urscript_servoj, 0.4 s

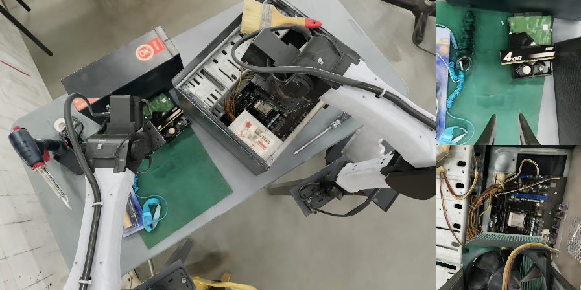R joints 22 91 94 -83 20 88, 310 -248 233, 29 -25 -93, -90 -40 -18, 78. L joints -31 110 100 -64 -3 -36, 375 97 158, 28 -10 -96, 9 -99 13, 22. Camera 157 11 796, 17 -10 -98, -52 -86 0
servoj([0.3762, 1.5929, 1.6463, -1.4440, 0.3517, 1.5389]) # right
rq_move(38) # right
servoj([-0.5368, 1.9243, 1.7524, -1.1131, -0.0459, -0.6330]) # left
rq_move(194) # left

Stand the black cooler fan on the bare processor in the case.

servoj([0.2668, 1.5679, 1.4206, -1.2422, 0.3346, 1.4717]) # right
rq_move(150) # right
servoj([-0.5879, 2.1051, 1.9121, -1.0887, -0.0242, -0.7294]) # left
rq_move(196) # left
